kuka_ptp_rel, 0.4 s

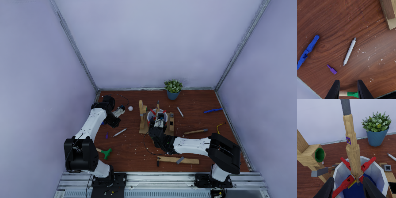R joints 64 101 55 22 58 32, 317 22 186, 98 6 -21, 2 -98 -20, 49. L joints -1 90 73 -66 3 33, 299 294 141, 14 -5 -99, -56 -83 -3, 31. Camera -104 50 895, 64 3 -77, 1 -100 -3

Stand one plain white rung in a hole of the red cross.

R: PTP_REL {A1 -3.69, A2 -7.32, A3 1.48, A4 -16.32, A5 -12.98, A6 14.16}
R: GRIP(50.0)
L: PTP_REL {A1 -1.41, A2 7.42, A3 -3.94, A4 5.24, A5 -2.59, A6 11.58}
L: GRIP(30.2)
